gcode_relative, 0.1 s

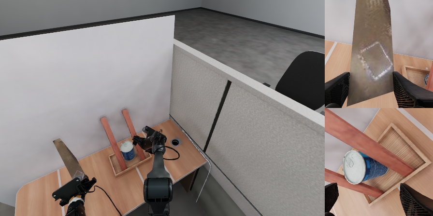R 322 -201 185, 52 29 -80, -54 -62 -57, 85. L 275 140 198, 87 -5 -49, 8 -97 24, 57. Camera -177 -71 973, 63 -36 -69, -49 -87 0

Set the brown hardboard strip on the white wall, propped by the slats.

T1 G91 G1 X0.0 Y0.0 Z0.0 A0.2 B0.0 C0.1 S85.2
T2 G91 G1 X6.3 Y7.4 Z-1.0 A7.6 B-2.7 C-1.5 S16.3
